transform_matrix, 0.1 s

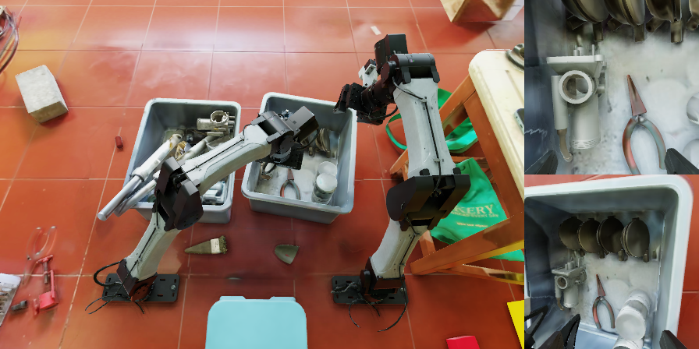R 407 -240 260, 30 29 -91, -14 -93 -34, 71. L 345 -65 128, 33 -6 -94, -20 -98 -1, 80. Camera -121 -12 903, 47 0 -88, 1 -100 1
right matrix: 0.942 -0.140 0.304 0.407 -0.232 -0.928 0.290 -0.240 0.242 -0.344 -0.907 0.260; gripper: 0.071
left matrix: 0.920 -0.204 0.334 0.345 -0.194 -0.979 -0.062 -0.065 0.339 -0.008 -0.941 0.128; gripper: 0.080

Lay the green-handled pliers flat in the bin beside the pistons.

right matrix: 0.943 -0.141 0.303 0.407 -0.232 -0.928 0.291 -0.240 0.240 -0.344 -0.908 0.260; gripper: 0.072
left matrix: 0.917 -0.226 0.329 0.341 -0.213 -0.974 -0.075 -0.014 0.338 -0.001 -0.941 0.192
